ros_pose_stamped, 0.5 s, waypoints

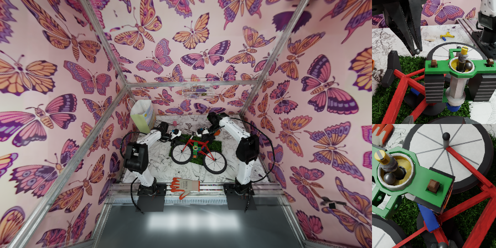R 300 -63 184, -27 59 -76, 94 34 -7, 9. L 285 79 199, -14 -96 -25, -99 15 0, 41. Camera -116 49 883, 64 1 -77, 0 -100 -2
right_pose: {position: {x: 0.2995, y: -0.0633, z: 0.1842}, orientation: {x: -0.547, y: -0.763, z: -0.172, w: 0.299}}
right_gripper: {position: 0.0088}
left_pose: {position: {x: 0.2853, y: 0.0790, z: 0.1991}, orientation: {x: 0.515, y: -0.598, z: 0.401, w: 0.465}}
left_gripper: {position: 0.0406}

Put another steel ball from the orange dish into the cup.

right_pose: {position: {x: 0.2634, y: -0.0439, z: 0.2164}, orientation: {x: -0.491, y: -0.781, z: -0.205, w: 0.326}}
right_gripper: {position: 0.0049}
left_pose: {position: {x: 0.2859, y: 0.0789, z: 0.1988}, orientation: {x: 0.516, y: -0.599, z: 0.400, w: 0.464}}
left_gripper: {position: 0.0399}
